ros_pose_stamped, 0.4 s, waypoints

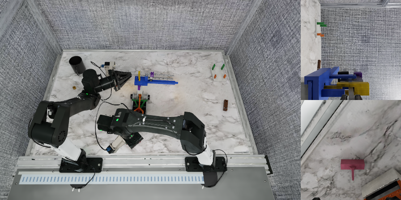R 107 56 107, 8 -8 -99, 75 66 1, 64. L 381 72 226, 43 -90 -1, -1 -1 100, 8. Camera -144 -15 923, 48 -2 -87, -1 -100 2
right_pose: {position: {x: 0.1067, y: 0.0561, z: 0.1066}, orientation: {x: 0.412, y: 0.909, z: -0.020, w: 0.056}}
right_gripper: {position: 0.0639}
left_pose: {position: {x: 0.3806, y: 0.0715, z: 0.2255}, orientation: {x: 0.694, y: 0.150, z: 0.160, w: 0.686}}
left_gripper: {position: 0.0081}

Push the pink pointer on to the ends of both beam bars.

right_pose: {position: {x: 0.1144, y: 0.0484, z: 0.0911}, orientation: {x: 0.417, y: 0.904, z: -0.041, w: 0.092}}
right_gripper: {position: 0.0637}
left_pose: {position: {x: 0.3806, y: 0.0715, z: 0.2256}, orientation: {x: 0.694, y: 0.150, z: 0.160, w: 0.686}}
left_gripper: {position: 0.0078}
